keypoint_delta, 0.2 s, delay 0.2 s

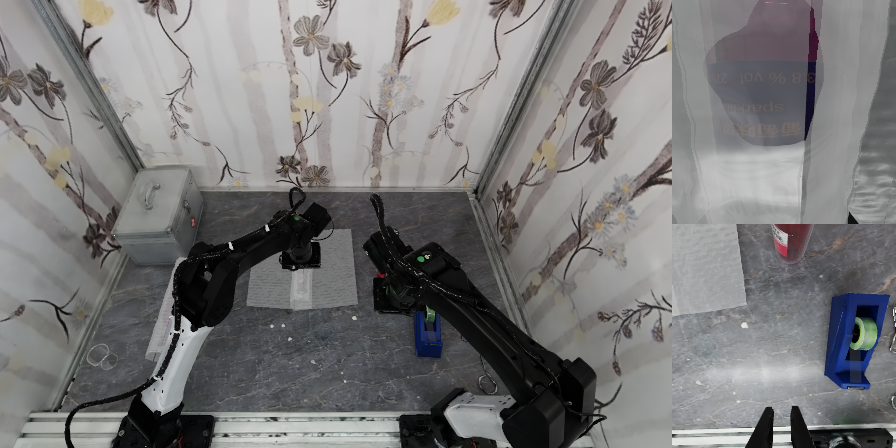R 130 696 346, 0 97 25, 100 0 -2, 14. L -88 858 550, -1 97 22, 100 0 4, 58. Camera 883, 1 77 63, 100 -1 0

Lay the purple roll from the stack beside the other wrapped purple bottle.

R500500500504500500495500500 L499498499477501499513499501
